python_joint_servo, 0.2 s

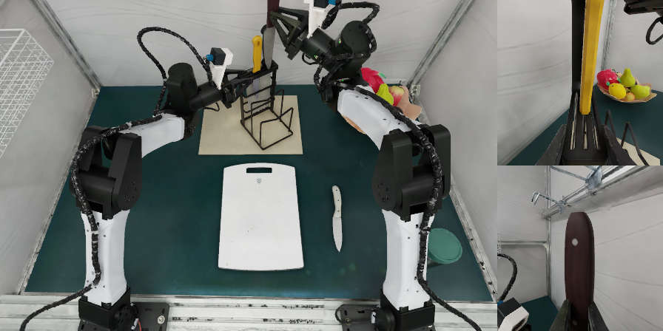R joints 13 133 112 47 -41 15, 591 -54 367, 52 79 33, 83 -56 4, 15. L joints -15 134 95 38 42 0, 577 20 204, 53 -85 0, -85 -53 0, 32. Camera 5 -10 712, 50 3 -87, 1 -100 -3
right.servo_j([0.221, 2.321, 1.949, 0.815, -0.720, 0.264])
right.gripper.move(0.015)
left.servo_j([-0.265, 2.340, 1.667, 0.663, 0.742, 0.007])
left.gripper.move(0.032)

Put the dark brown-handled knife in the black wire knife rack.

right.servo_j([0.219, 2.325, 1.951, 0.807, -0.726, 0.265])
right.gripper.move(0.000)
left.gripper.move(0.000)
